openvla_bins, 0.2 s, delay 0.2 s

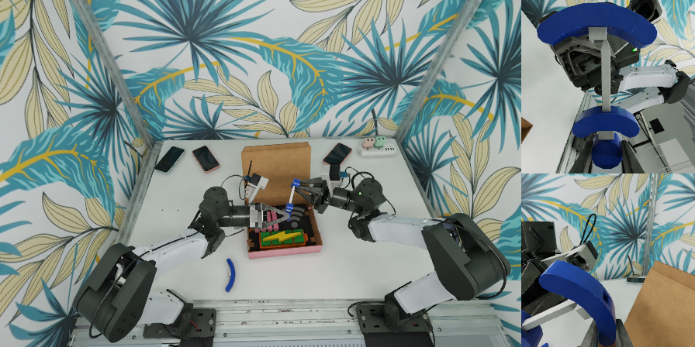R 105 35 731, -96 -28 6, 26 -77 59, 13. L 62 113 687, 100 -1 -1, -1 -16 -99, 23. Camera 859, -2 -62 -78

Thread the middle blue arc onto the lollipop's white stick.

128 128 128 128 128 128 16 128 128 128 128 128 128 45
